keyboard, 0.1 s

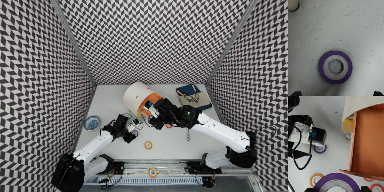R 41 606 322, -48 78 39, 60 -3 80, 52. L -101 818 320, 37 88 29, 62 0 -79, 74. Camera 882, -1 78 63, 100 1 0

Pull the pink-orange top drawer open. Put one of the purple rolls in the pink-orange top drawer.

R> a3 r3 w14 k1 l1 x10
